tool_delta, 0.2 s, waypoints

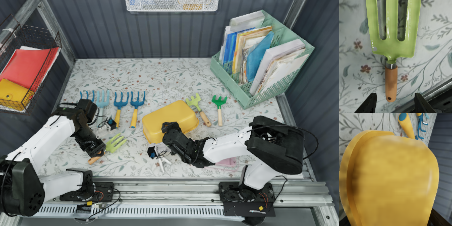R -25 762 415, -39 53 76, -26 -85 46, 75. L -313 771 345, 4 100 -1, 70 -3 -71, 48. Camera 840, -2 83 56, 100 3 0

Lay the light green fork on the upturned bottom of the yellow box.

R501490505498500501459 L509489530503504503501
